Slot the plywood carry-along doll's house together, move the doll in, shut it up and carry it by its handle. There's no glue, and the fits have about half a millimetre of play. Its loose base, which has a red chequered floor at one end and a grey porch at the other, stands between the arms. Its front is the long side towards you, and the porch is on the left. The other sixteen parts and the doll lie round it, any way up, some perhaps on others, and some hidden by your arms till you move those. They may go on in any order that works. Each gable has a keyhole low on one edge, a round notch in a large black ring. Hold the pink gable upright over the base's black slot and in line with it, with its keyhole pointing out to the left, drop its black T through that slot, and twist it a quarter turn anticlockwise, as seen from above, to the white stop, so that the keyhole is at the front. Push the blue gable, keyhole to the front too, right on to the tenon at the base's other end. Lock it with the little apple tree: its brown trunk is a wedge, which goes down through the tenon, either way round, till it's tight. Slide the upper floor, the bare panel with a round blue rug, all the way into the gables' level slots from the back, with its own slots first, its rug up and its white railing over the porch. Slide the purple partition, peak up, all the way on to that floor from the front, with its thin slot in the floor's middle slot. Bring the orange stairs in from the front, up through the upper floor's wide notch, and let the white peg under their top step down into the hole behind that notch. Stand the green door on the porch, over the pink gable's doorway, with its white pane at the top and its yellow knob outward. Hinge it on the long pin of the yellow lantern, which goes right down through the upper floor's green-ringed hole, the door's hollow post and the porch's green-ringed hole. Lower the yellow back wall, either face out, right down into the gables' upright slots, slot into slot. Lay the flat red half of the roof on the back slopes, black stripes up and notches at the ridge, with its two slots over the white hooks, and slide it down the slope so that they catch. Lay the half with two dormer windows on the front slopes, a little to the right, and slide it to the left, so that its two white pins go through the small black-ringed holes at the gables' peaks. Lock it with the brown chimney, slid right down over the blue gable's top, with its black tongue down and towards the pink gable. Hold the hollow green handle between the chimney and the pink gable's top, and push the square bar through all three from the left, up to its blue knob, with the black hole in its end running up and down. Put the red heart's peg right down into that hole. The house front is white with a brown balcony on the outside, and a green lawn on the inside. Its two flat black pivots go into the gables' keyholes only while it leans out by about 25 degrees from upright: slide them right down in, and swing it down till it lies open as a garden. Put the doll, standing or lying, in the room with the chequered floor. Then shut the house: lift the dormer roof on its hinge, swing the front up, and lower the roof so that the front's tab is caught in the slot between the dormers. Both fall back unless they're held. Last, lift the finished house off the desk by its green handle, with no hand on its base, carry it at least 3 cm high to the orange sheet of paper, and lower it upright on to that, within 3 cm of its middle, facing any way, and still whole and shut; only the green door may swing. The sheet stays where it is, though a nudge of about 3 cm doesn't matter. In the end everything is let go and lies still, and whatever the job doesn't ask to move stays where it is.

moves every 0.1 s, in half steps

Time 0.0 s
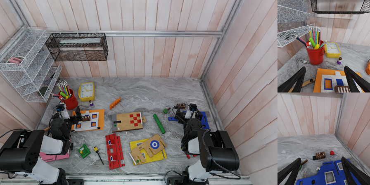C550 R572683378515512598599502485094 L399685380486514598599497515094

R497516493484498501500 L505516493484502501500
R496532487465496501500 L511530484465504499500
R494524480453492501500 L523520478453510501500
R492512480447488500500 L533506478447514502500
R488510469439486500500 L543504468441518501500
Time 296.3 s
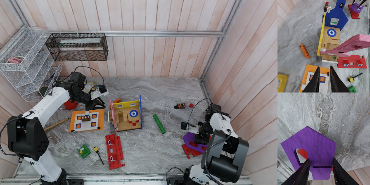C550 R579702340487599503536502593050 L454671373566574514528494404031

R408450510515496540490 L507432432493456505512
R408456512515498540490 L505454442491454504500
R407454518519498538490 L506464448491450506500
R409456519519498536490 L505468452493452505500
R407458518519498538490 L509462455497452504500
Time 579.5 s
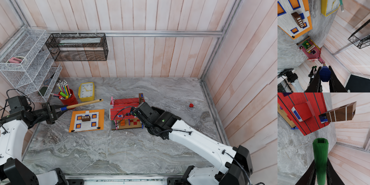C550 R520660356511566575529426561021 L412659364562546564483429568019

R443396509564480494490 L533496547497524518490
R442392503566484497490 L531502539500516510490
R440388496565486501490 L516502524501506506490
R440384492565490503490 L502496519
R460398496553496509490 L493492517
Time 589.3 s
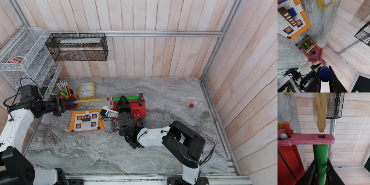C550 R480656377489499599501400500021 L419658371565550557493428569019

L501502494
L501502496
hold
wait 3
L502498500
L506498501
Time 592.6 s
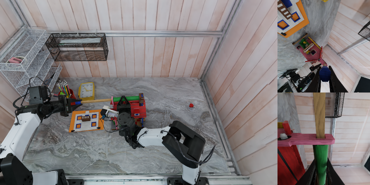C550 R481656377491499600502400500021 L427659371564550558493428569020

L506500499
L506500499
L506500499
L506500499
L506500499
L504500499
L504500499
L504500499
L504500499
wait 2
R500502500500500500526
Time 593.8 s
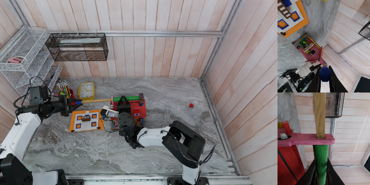C550 R480656377490499600501400500025 L428659371564550558493428569020

R500502500500500500526
R502502500500502500518
R504502499
R504502499
R506500501
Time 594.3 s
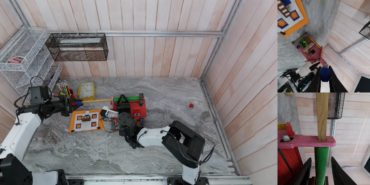C550 R480656377489500599500400500046 L428659371565550558494428569020

R506500501
R506498501
R504498501
R504498501
hold
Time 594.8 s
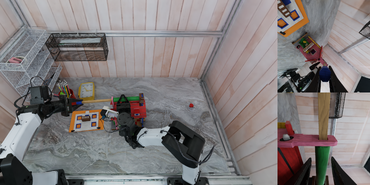C550 R480657377490500600500400500046 L428659371565550557494428569020

hold
hold
hold
R502500480
R506504458499502504500
R505504446493498513500
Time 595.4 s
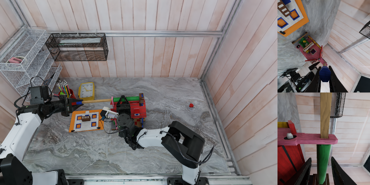C550 R480658375491501600500400501046 L428659371565550557494428569020

R506500440487496522500
R509488457482496537500
R514486472479496547500
R514498482476496550500
R511508488473496552500
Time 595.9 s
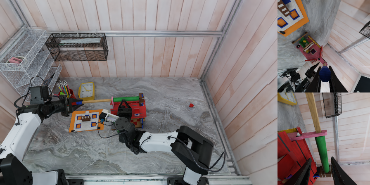C550 R481658368489508599522403511046 L428659371566549557494428569020

R510506490471496553500
R510500492473498556500
R508492491472498558500
R508490491474498560500
R512494490472498558500
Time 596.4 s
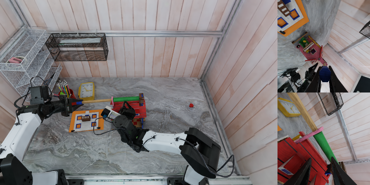C550 R482660367484519597551418525046 L428659370566549557494428569020

R513494488472498558500
R513494488472498558500
R511490486472498558500
R511490486472500558500
R509492484470500557500
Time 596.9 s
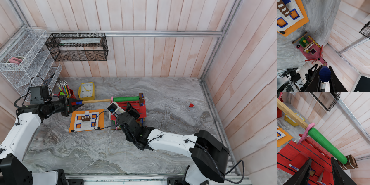C550 R484661366478529593574443535046 L428659371566549557494428569020

R509492484470500557500
R510492482470500557500
R510490480470500557500
R511492478469500555500
R513496476469500553500
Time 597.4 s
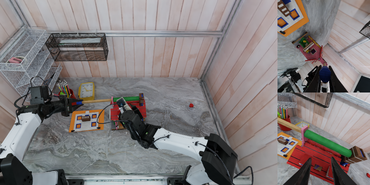C550 R485660364469535589589477540046 L428659371566549557494428569020

R513500476468500551500
R513504476471500545500
R515508474472500539500
R514510478478500528500
R514508480484500519500
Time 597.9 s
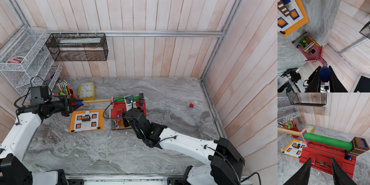C550 R487659361462538584592506539046 L428659371566549557494428569020

R513506486490498510500
R513506488493498505500
R513506488
R511506488
R511506488
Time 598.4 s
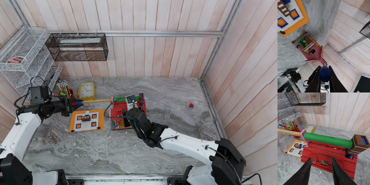C550 R487659361461539583592510538046 L428659371566549557494428569020

R510504490
R510502492
R505502495
R502504498
R502504500
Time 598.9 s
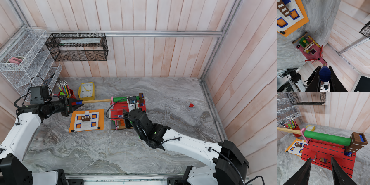C550 R488660360460540582591511539046 L428659371566549557494428569020

R500502500
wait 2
L498500498500498502500
L496500497499496504500
L497498495499496506500
L497496493499494506500
L495492493498492508500
L495490493498492508500
L501488496501492506500
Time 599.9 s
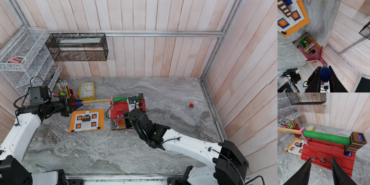C550 R488660360460540582591511539046 L428658370564551558494429570020

L506490499501494504500
L510490500501494504500
L512492500502494502500
L518490500504498503500
L523490498
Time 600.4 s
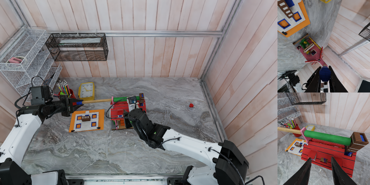C550 R488660360460540582591511539046 L429658370561553559494429570020

L523492498
L519492496
L515492495
L513492494
L513492494
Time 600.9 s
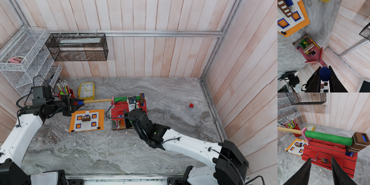C550 R488660360460540582591511539046 L430658371560554559494429570020

L513492494
L511492494
L511492496
L507494497
L504494499
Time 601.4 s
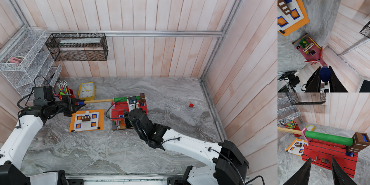C550 R488660360460540582591511539046 L431658370560553560494428569020

L500496500
L500496498
L500496498
hold
hold
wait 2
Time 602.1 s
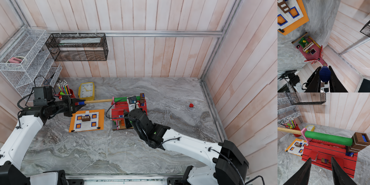C550 R488660360460540582592511539046 L432657370562552559494428569020

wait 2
L502500502
L505498505
L509498506500498502500
L513498507
L517498505
L515500505
L507502505
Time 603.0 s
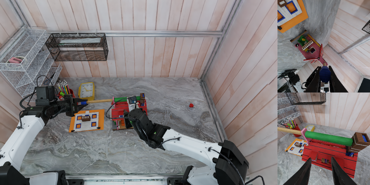C550 R488660360460540582592511539046 L435657369563552558494428570020

L503502507
L499504506
L499502506
L499502506
L499502506
L498502508
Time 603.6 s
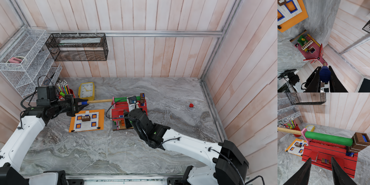C550 R488660360460540583591511539046 L436657369562552558494428570020

L496502507
L495502505
L495502505
L495502505
L495502503
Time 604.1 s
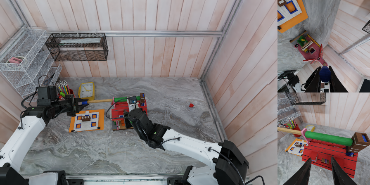C550 R488660360460540583591511539046 L436657370562552559494428569020

L495502503
L495502503
L497500504
L498500502
L501500504
L507500505
L511500506
L515500507
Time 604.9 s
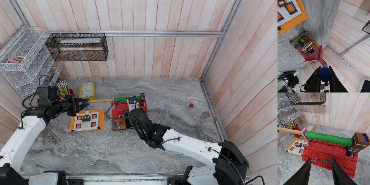C550 R488660360460540583591511539046 L436657370561553560495428569020

L517500505
L520502504500502498500
L514502503
L509502504
L505502503
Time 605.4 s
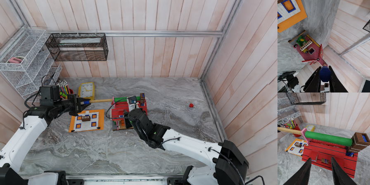C550 R488660360460540583591511539046 L438657370560553560495428569020

L506502501
L505502503
L506502501
L506502501
L506502501
L506502501
L504502499
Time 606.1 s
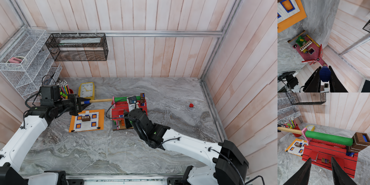C550 R488660360460540583591511539046 L438657371560553560495428569020

L504500499
L505500497
L505500497
L503500496
hold
L503500496
L503500496
hold
L502500500500506498500
L501500504501508496500
L501500506501506496500
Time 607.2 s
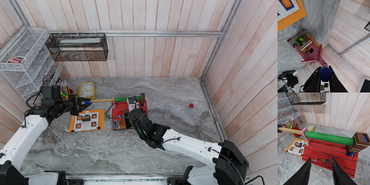C550 R488660360460540583591511539046 L439658371562552559494428569020

L503498505
L509496504
L511496504
L516496503
L513496505
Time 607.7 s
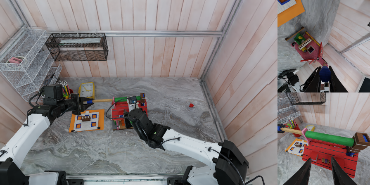C550 R488660360460540583591511539046 L442658372565550557495428569020

L509498504
L507500505499494504500
L505502507499492504500
L504502509499492504500
L502504509501492506500
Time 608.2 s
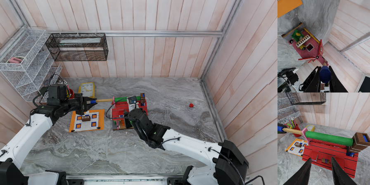C550 R488660360460540583591511539046 L447657371567549556495428569020

L502504509501494506500
L496504507501494506500
L491506506499492506500
L489506506499492506500
L487506506499492506500
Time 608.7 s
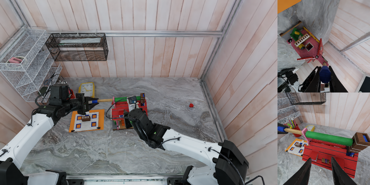C550 R488660360460540583591511539046 L449657372567549555495428569020

L486506507501492506500
L486506507501492506500
L487506506501494506500
L487506506501494506500
L489504504499496504500
L491504502
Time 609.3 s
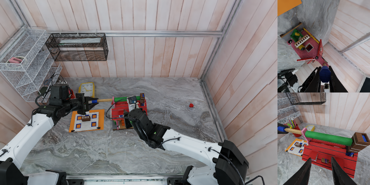C550 R488660360460540583592511539046 L448657372565550557495428569020

L494502501
hold
hold
hold
hold
L498498498500496502500
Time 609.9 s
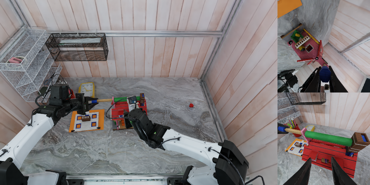C550 R488660360460540583592511539046 L448658372565551557496428569020

L497498495500490502500
L503498496500492502500
L509496498500494500500
L515496499
L518496500
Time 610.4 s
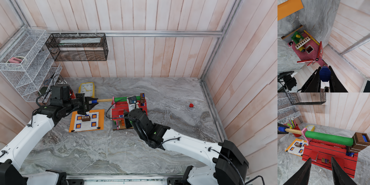C550 R488660360460540583592511539046 L448658372561553559495428569020

L520496500
L524494501
L526494501
L526494501
L528494502
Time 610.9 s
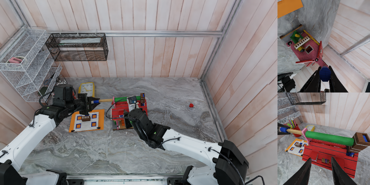C550 R488660360460540583592511539046 L450658372560553560495428569020

L528494502501502494500
L530494502501502494500
L533494500499504494500
L528494502499504494500
L522494500499506494500
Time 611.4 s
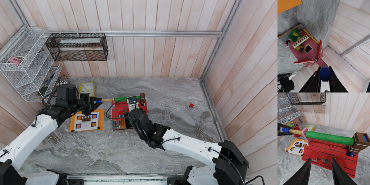C550 R488660360460540583592511539046 L452658373559553561494428569020

L518494500499506494500
L518494500499506494500
L518494500499506494500
L518494500499506494500
L517494497501506494500
L513494496501504494500
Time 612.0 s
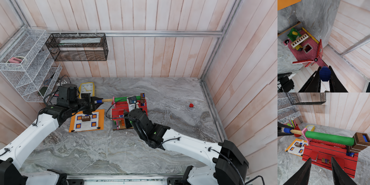C550 R488660360460540583592511539046 L454659373560553560494428569020

L509492498
L507492497
L507492497
L505494497
L504494499
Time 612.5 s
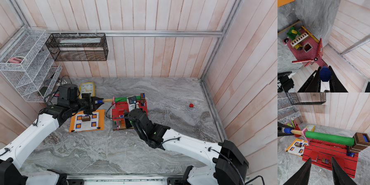C550 R488660360460540583592511539046 L455658373561552559494429570020

L502496498
hold
hold
hold
hold
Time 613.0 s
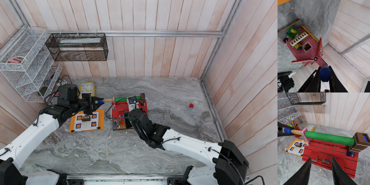C550 R488660360460540583592511539046 L455658373562552559494428569020

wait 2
L498496500
hold
L498496500
L500498502
L504496503
L507496504
L511496504
L513496505
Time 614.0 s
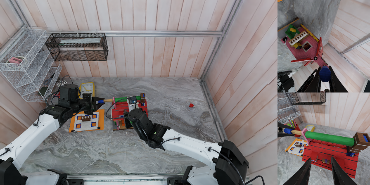C550 R488660360460540583592511539046 L456658372563551558494428570020

L513498507
L513498509
L512498513
L512498513
L511498514
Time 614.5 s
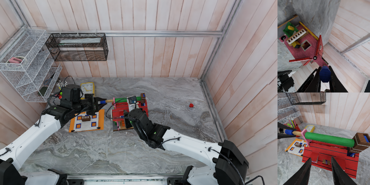C550 R488660360460540583592511539046 L459658371563551558494429570020

L513500515
L515500515
L511500514
L507500516
L505502515
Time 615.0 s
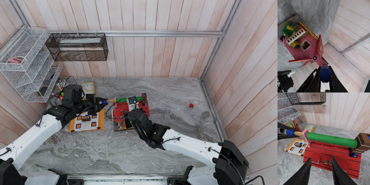C550 R488660360460540583592511539046 L460658371563551558494428569020

L503502515
L503502515
L503502515
L501500515
L500498510
L498498508
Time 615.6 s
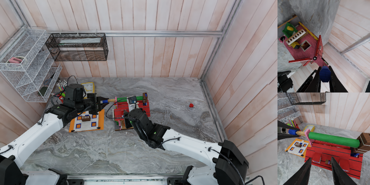C550 R488660360460540583592511539046 L461658373563551558494428569020

L497498505
L495498505
L495498503
L495500503
L496498501
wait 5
L498498502501496496500
L499498504502496492500
L498498502501496494500
L498498498501496494500
L501500496
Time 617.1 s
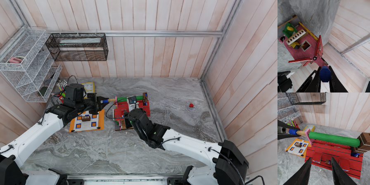C550 R488660360460540583592511539046 L461658373563551559493429570020

L501500496
hold
L498502498
hold
L498502500
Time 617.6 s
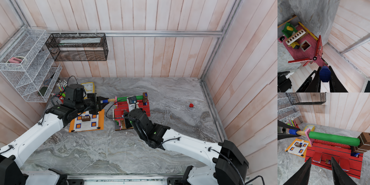C550 R488660360460540583592511539046 L461658373563550559492428569020

hold
hold
hold
hold
L498500500500502500500
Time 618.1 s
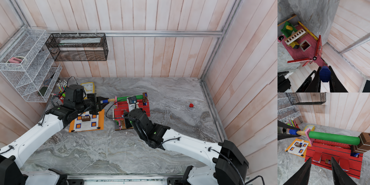C550 R488660360460540583592511539046 L461658373563550560491428569020

L498502500500504502500
L498500500
L498500500
L498498500
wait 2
L498498498
L498500498
L500502498
L500500498
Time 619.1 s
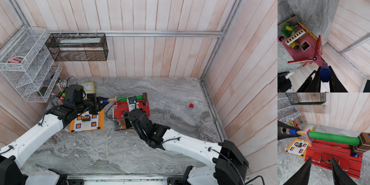C550 R488660360460540583592511539046 L461658373563550560492428569020

L500500500
hold
hold
hold
hold
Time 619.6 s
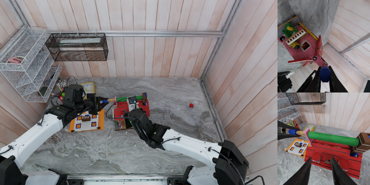C550 R488660360460540583592511539046 L461658373563550559492428569020

hold
hold
hold
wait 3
L500500502501500496500
hold
